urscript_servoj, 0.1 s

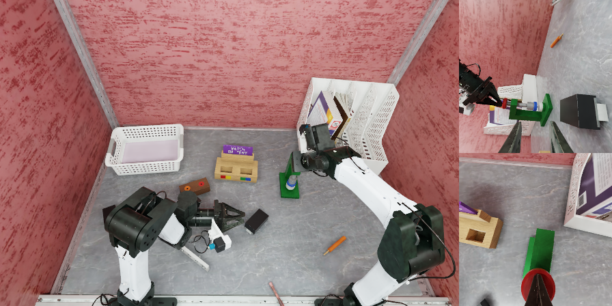R joints 18 95 80 -37 4 9, 428 -185 181, 60 9 -79, 12 -99 -2, 0. L joints -27 109 26 74 60 86, 251 18 104, 6 -99 -9, -22 7 -97, 30. Camera -128 71 884, 64 -2 -77, 0 -100 2
servoj([0.3089, 1.6660, 1.3918, -0.6515, 0.0754, 0.1601]) # right
rq_move(255) # right
servoj([-0.4692, 1.9067, 0.4488, 1.2962, 1.0440, 1.4962]) # left
rq_move(174) # left

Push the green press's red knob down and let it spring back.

servoj([0.3097, 1.6946, 1.3741, -0.7148, 0.0643, 0.1553]) # right
rq_move(171) # left
